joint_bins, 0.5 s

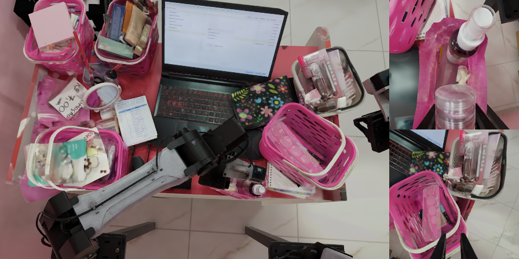R joints -19 87 94 -76 -20 -39, 327 -362 269, 44 21 -87, 41 -91 -1, 19. L joints -54 113 98 -60 19 46, 213 -73 140, -11 -38 -92, -97 22 3, 43. Camera 125 -13 860, 28 4 -96, 4 -100 -3

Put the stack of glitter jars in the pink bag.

128 128 128 128 128 128 52 128 128 127 129 128 128 102
